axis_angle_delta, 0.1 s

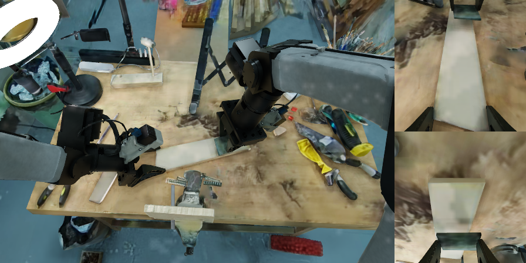R 325 -95 45, -8 27 -96, -95 -32 -1, 41. L 297 68 14, 18 -82 -55, -97 -22 2, 58. Camera 54 -4 570, 49 -4 -87, -4 -100 2

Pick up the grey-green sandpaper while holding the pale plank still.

right position: 1.4 -0.5 -0.6; rotation: -0.96 0.05 -0.26 1.9; gripper: 3.0
left position: 0.0 0.0 0.0; gripper: 4.5
